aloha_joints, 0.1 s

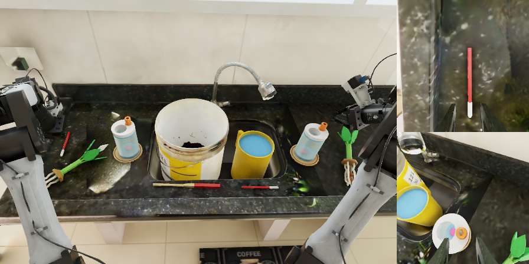R joints -44 127 111 -55 -48 -63, 441 -479 203, 67 39 -63, 48 -88 -4, 34. L joints 26 142 117 -49 6 21, 494 452 59, 28 3 -96, 7 -100 -1, 31. Camera -120 6 702, 70 -6 -71, -4 -100 4
[0.457, 2.482, 2.038, -0.855, 0.096, 0.366, 0.34, -0.762, 2.216, 1.933, -0.961, -0.834, -1.093, 0.37]

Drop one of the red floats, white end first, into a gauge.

[0.447, 2.512, 2.005, -0.817, 0.088, 0.351, 0.33, -0.762, 2.216, 1.933, -0.961, -0.834, -1.093, 0.37]
